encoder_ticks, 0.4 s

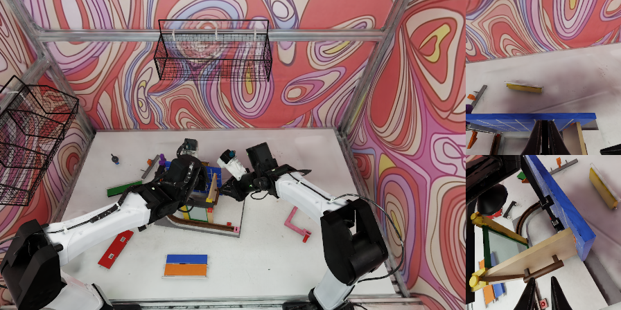R joints 26 96 66 -23 -36 -11, 334 -34 150, 19 75 -63, 79 -50 -35, 14. L joints -45 89 65 -9 -30 -17, 376 50 218, 86 -14 -48, -17 -99 -2, 6. Camera -120 -59 872, 64 -1 -77, -1 -100 0
2349,3142,2802,1785,1637,1928,14,1539,3063,2787,1941,1709,1853,6

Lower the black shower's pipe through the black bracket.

2349,3142,2802,1785,1637,1928,14,1547,3064,2787,1942,1717,1852,0
